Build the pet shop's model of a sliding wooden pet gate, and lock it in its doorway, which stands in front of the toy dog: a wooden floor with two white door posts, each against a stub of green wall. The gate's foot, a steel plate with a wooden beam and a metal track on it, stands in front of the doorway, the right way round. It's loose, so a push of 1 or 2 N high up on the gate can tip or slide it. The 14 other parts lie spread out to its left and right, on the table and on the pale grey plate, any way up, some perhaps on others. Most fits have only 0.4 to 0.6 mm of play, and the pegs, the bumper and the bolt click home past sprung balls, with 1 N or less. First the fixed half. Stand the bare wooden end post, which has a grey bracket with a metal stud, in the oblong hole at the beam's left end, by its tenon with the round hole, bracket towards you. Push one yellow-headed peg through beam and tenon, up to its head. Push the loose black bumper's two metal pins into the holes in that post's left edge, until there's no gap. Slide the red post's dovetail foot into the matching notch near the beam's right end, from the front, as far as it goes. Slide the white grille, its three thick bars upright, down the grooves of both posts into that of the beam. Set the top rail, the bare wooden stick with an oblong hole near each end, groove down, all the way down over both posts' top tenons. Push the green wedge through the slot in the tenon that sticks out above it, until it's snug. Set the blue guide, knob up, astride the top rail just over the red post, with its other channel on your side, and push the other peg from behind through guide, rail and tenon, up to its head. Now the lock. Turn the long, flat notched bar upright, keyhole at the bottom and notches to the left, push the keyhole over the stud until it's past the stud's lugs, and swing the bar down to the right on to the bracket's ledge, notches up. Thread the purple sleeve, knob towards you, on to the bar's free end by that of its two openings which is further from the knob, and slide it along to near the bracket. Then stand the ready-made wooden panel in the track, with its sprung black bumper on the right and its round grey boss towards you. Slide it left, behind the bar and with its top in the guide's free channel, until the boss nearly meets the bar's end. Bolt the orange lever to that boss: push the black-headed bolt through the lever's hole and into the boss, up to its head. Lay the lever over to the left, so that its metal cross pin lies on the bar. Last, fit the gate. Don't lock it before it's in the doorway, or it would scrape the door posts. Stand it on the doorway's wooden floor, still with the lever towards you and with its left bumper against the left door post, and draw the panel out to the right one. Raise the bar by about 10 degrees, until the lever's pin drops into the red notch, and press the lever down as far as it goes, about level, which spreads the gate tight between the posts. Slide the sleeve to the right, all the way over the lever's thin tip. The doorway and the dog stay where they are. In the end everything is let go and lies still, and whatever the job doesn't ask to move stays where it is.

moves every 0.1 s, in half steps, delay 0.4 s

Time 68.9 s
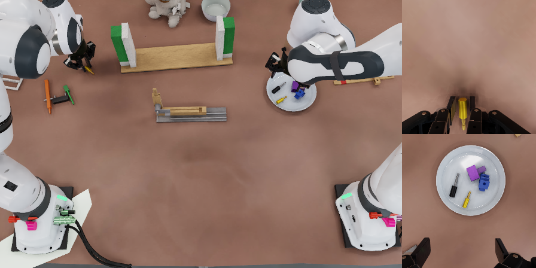C566 R568765414500600501585500447089e631638333 L384806459500600500568500573021e389660373

L500500500500500500489
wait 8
R481508497498484499460 L500486500
R463516497498468499460 L500472500
R452520498498466499460 L509446496499504497490
R458518503500470500460 L514432489500504496490
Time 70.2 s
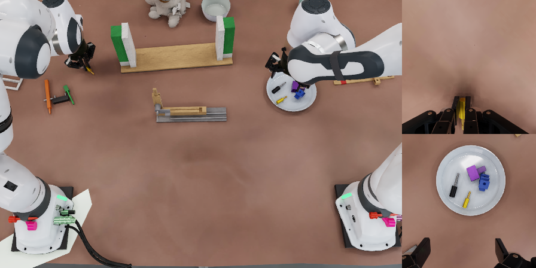C566 R568765414500600501585500447089e630638333 L384806459500600500568500573011e389659373

R472510502499478502460 L513442487500504496490
R475510501499480502470 L517448484502506496490
R472512502500478500479 L524446483503508495490
R466514501500476500488 L532432480504508493490
